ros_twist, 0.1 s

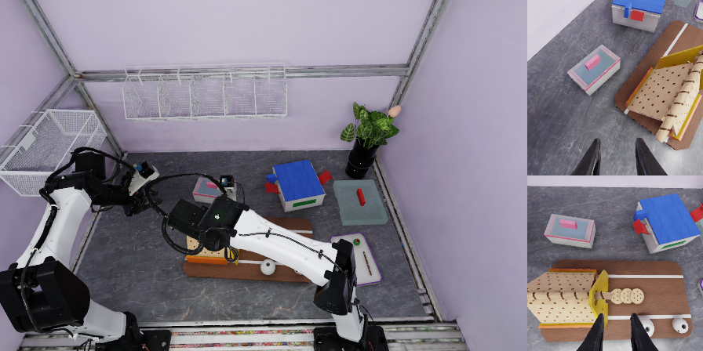R 263 12 254, 69 -12 -71, -8 -99 9, 24. L 350 254 221, 40 -62 -68, -85 -53 -2, 31. Camera -118 -63 881, 64 -1 -77, -2 -100 -1

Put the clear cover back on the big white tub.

right_twist: {linear: {x: 0.056, y: -0.137, z: -0.014}, angular: {x: -0.05, y: 0.27, z: -0.07}}
right_gripper: {position: 0.041}
left_twist: {linear: {x: 0.000, y: 0.000, z: 0.000}, angular: {x: 0.00, y: 0.00, z: 0.00}}
left_gripper: {position: 0.032}
